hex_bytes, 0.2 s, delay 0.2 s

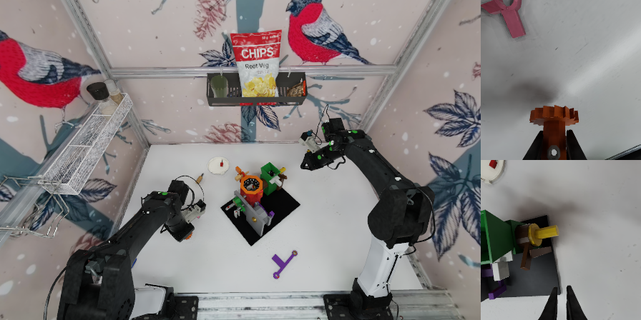R 254 635 509, -40 87 28, 86 25 45, 10. L -218 736 272, -1 100 1, 74 1 -68, 20. Camera 798, -1 76 65, 100 1 0

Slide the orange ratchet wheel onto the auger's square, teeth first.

80982E8FA84E7B97B1E5584782D7FB7D78B67F3FFF
